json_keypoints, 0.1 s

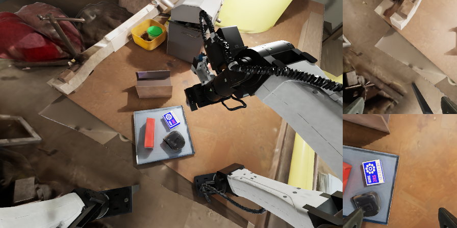R 275 -157 189, 34 7 -94, 22 -98 0, 87. L 275 394 304, 46 1 -89, 3 -100 1, 94. Camera 56 3 552, 42 -13 -90, -15 -99 7
{"right": {"points": [234.4, -165.7, 301.1, 263.2, -104.8, 188.4, 286.9, -209.1, 188.8]}, "left": {"points": [220.3, 393.3, 411.0, 276.8, 337.1, 304.7, 273.7, 451.0, 303.9]}}

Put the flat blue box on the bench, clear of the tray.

{"right": {"points": [240.5, -140.0, 270.8, 267.8, -81.2, 157.3, 292.5, -181.9, 158.4]}}
